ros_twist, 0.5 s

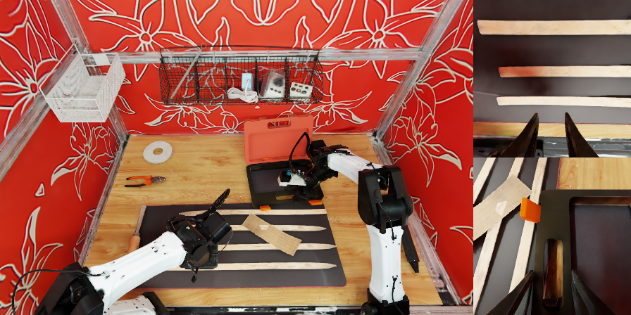R 405 -127 34, -8 57 -82, 99 11 -2, 50. L 160 179 65, 19 3 -98, 1 -100 -2, 37. Camera -124 69 875, 65 0 -76, -1 -100 -1

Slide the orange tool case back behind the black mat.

right_twist: {linear: {x: 0.046, y: 0.031, z: 0.002}, angular: {x: 0.00, y: -0.01, z: -0.17}}
right_gripper: {position: 0.039}
left_twist: {linear: {x: 0.000, y: 0.000, z: 0.000}, angular: {x: 0.00, y: 0.00, z: 0.00}}
left_gripper: {position: 0.037}
